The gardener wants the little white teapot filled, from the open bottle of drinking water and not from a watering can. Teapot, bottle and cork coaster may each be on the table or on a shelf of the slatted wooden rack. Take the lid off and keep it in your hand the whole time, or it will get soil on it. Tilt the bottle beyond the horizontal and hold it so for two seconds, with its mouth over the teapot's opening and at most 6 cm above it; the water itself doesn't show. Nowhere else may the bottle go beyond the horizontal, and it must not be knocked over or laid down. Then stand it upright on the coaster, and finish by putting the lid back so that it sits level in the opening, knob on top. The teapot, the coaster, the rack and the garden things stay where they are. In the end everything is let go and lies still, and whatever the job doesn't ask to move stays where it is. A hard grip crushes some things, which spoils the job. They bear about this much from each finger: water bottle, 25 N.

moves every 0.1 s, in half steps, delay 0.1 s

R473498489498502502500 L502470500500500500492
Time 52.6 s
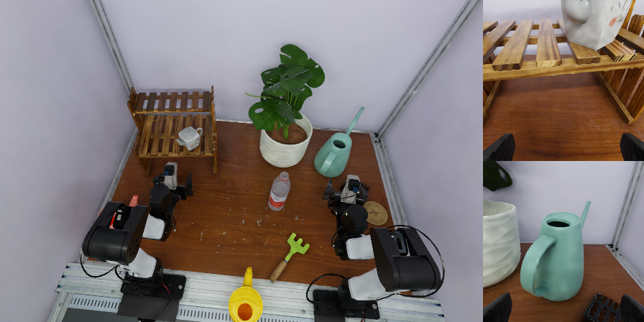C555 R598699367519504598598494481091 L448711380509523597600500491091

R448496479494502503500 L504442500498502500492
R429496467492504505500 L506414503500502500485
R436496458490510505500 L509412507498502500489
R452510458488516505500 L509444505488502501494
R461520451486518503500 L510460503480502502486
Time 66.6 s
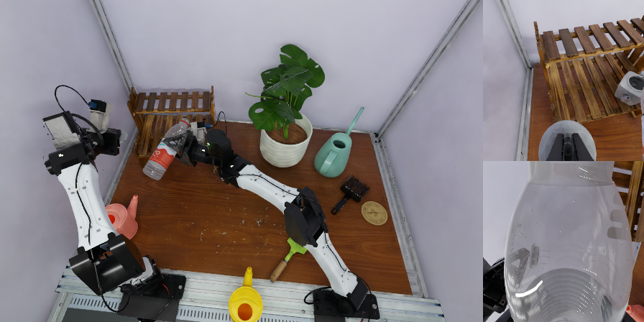C555 R445670380405505529510599513060 L413654380514552584599501483008

R494526501 L502504498
R498508498
R500494498
R500492500
R500492498
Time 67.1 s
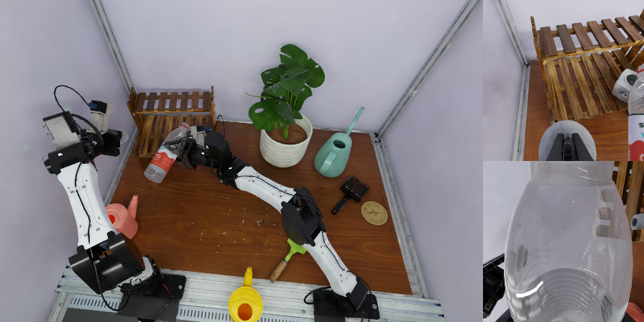C555 R445675381405508529511599511060 L413655380516553583598499482008

R500494500
R502494500
R502494500
R500494498
R500494500
R502496500
R502494500
R502488500492500503500
R504482500482502506500
R504476500473502509500
R506470497467502509500
R506462499465502509500
R504452500465502511500
R504442500465502513500
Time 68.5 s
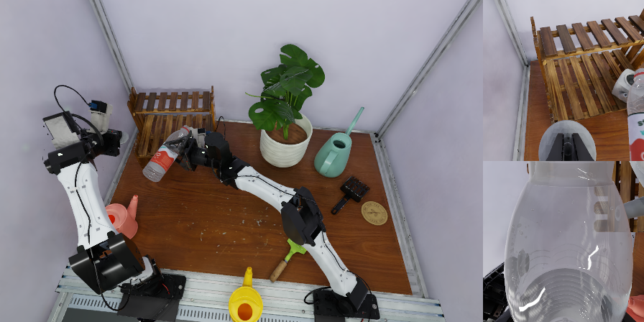C555 R445675381405509529508600496060 L413655380516553583598499482008

R504444502465502513500
R504454504463502512500
R505460506463502510500
R505474506471502507500
R505492506478502502500
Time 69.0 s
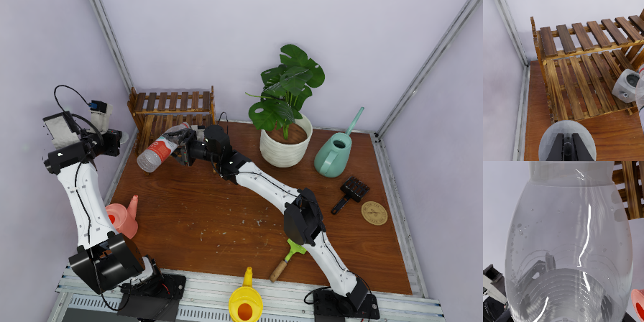C555 R444665381404505529499598479060 L413655380516553583598499482008

R505510506484502500500
R503510506490500497500
R503508506492500499500
R503508506494500499500
R503504508
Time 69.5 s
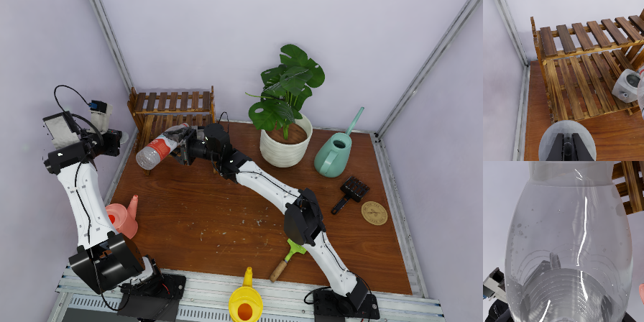C555 R444665380404506528498596472060 L413655380516553583598499482008

R503504508
R503504506
R500506504
R498508500
R498506500
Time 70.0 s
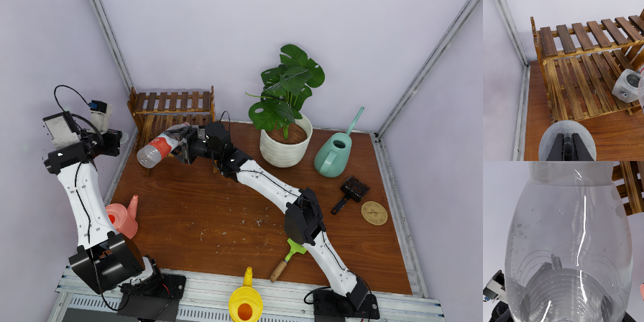C555 R445665381404507529498596471060 L413655380516553583598499482008

hold
hold
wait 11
R500508496514500497500
R499516494525500492500
R499528492537498488500
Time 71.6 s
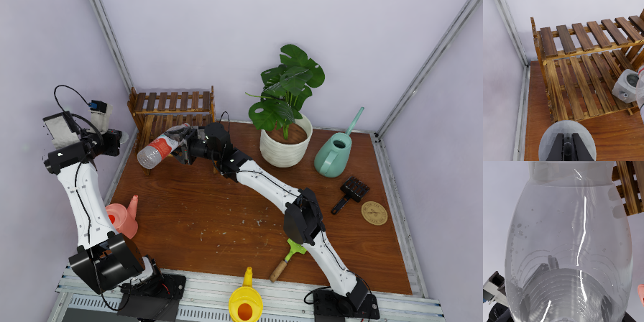C555 R445666382404507528499596473060 L413655380516553583598499482008

R501530492543498488500
R499522492549498489500
R499510492553498489500
R497498490557498491500
R497498490559498490500
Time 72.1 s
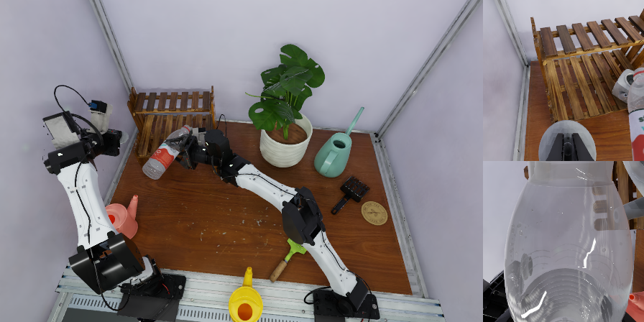C555 R445675381405510528509599494060 L413655380516553583598499482008

R499494486561498488500
R498486482563498486500
R498476476563498486500
R498464474565498486500
R499452472565498488500
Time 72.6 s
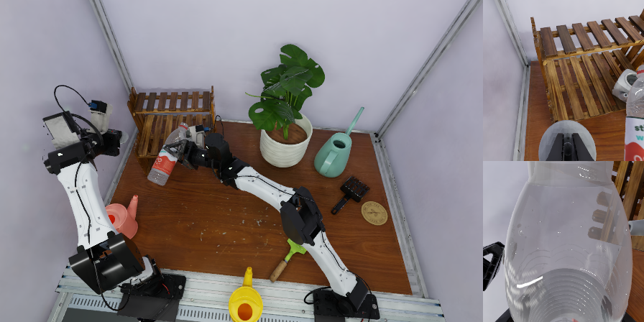C555 R444679380404510528518595526060 L413655380516553583598499482008

R503440472567500488500
R536440473561512488500
R568440473557522487500
R562438478544522494500
R569430487542526498500
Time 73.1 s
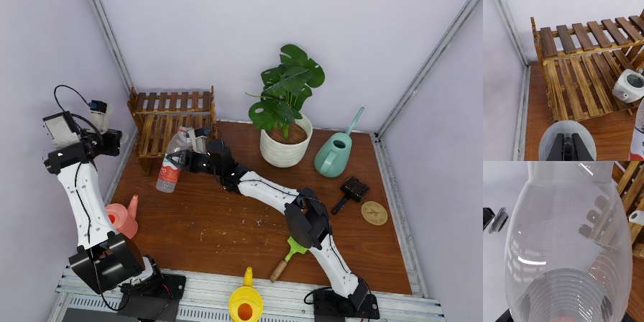C555 R449681376406515532531580551060 L413655380516553583598499482008

R575436489542530498500
R577456487534530495500
R583454490534532495500
R587450490534534495500
R587454490532534495500
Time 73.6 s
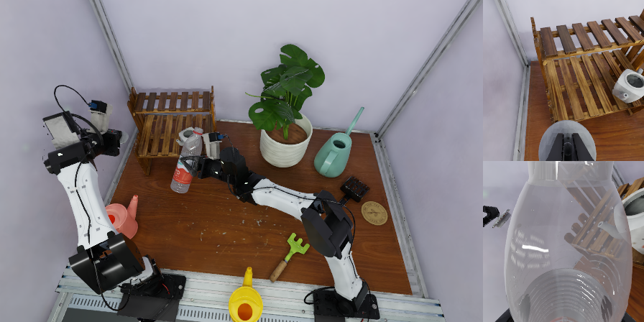C555 R462679374413515547544568559060 L413655380516553583598499482008

R591454489532536495500
R596456491529536493500
R595464489527536491500
R598464491525536492500
R602466490525536492500
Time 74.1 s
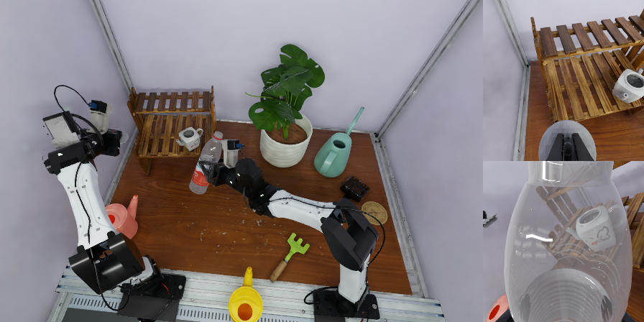C555 R478678371425515564560556557060 L413655380516553583598499482008

R602472490523536490500
R603474488523538490500
R605476488523538488500
R610478490521538488500
R611480489519538488500
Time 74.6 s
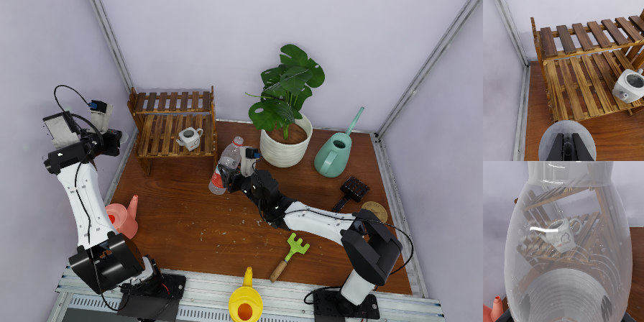C555 R495679369439514578575544550060 L413655380516553583598499482008

R614482491519538488500
R618484493517540488500
R590484495513532491500
R590486493513532491500
R596490491511532491500
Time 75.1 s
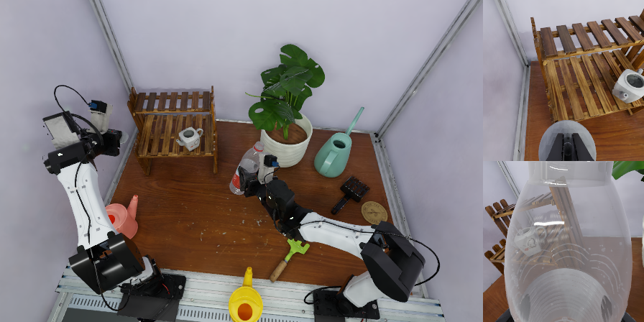C555 R511678367456513589586533538060 L413655380515553583598499482008

R613498487511536487500
R594492491509530491500
R594490491509532491500
R597496489509532491500
R611504485509536487500
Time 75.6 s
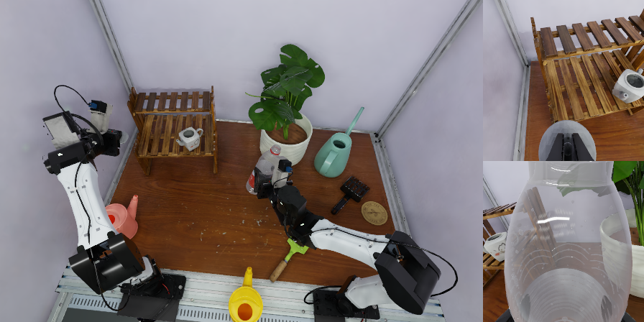C555 R526679366471512595593525526060 L413655380515553583598499482008

R593500487507530489500
R593496487507530491500 L519504510502500498500
R597498487507532491500 L536508521
R613506483505536489500 L551514529504498498500
R593504485505530489500 L542522524
